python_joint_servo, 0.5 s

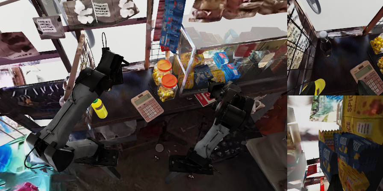R joints -28 112 42 51 -42 74, 447 -343 102, 94 26 -24, -22 -11 -97, 1. L joints -24 68 78 -62 -24 -27, 296 172 297, 68 15 -72, 20 -98 -1, 64. Camera -168 -7 919, 51 3 -86, 8 -100 1
right.servo_j([-0.496, 1.952, 0.737, 0.882, -0.741, 1.292])
right.gripper.move(0.001)
left.servo_j([-0.423, 1.191, 1.360, -1.076, -0.425, -0.470])
left.gripper.move(0.064)

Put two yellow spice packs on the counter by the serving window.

right.servo_j([-0.410, 2.101, 0.834, 0.948, -0.587, 1.274])
right.gripper.move(0.000)
left.gripper.move(0.065)
